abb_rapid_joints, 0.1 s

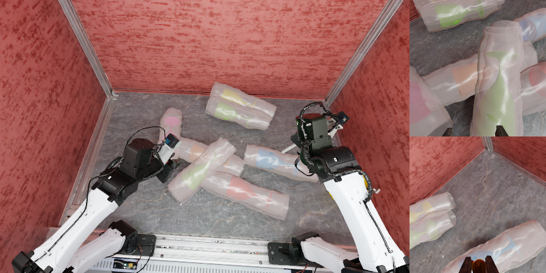R joints 19 68 78 -57 33 52, 312 -295 314, 73 -34 -60, -59 -75 -30, 13. L joints -27 51 48 -34 10 10, 248 138 226, 60 -52 -60, -67 -74 -2, 37. Camera -108 20 941, 53 3 -85, 6 -100 0
T_ROB_R: MoveAbsJ [19.2,67.6,78.4,-57.2,33.2,52.2], vmax, fine, tool0;
T_ROB_R: g_MoveTo 13.4;
T_ROB_L: MoveAbsJ [-26.8,51.5,48.0,-33.8,10.3,10.1], vmax, fine, tool0;
T_ROB_L: g_MoveTo 36.6;

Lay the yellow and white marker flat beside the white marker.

T_ROB_R: MoveAbsJ [26.0,64.7,72.3,-42.7,26.9,35.7], vmax, fine, tool0;
T_ROB_R: g_MoveTo 0.0;
T_ROB_L: MoveAbsJ [-39.3,58.1,40.2,1.6,1.7,8.1], vmax, fine, tool0;
T_ROB_L: g_MoveTo 37.0;
